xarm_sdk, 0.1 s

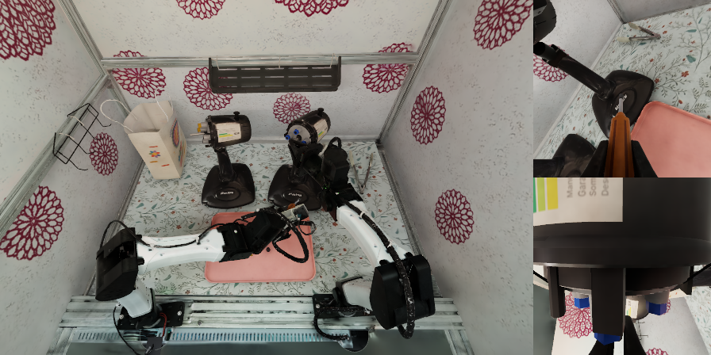R 394 -164 335, 86 51 -2, -13 17 -98, 7. L 238 -135 195, 72 -53 -45, -69 -45 -57, 20. Camera -159 -76 894, 61 0 -79, -5 -100 -3
right.set_servo_cartesian([393.8, -164.4, 335.1, -91.4, 12.4, -59.5])
right.set_gripper_position(65)
left.set_servo_cartesian([238.2, -135.4, 194.9, -128.2, -43.6, -97.9])
left.set_gripper_position(180)

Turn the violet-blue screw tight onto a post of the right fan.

right.set_servo_cartesian([393.8, -164.4, 335.1, -91.4, 12.6, -59.5])
right.set_gripper_position(0)
left.set_servo_cartesian([227.6, -144.8, 133.9, -153.3, -55.8, -62.2])
left.set_gripper_position(150)
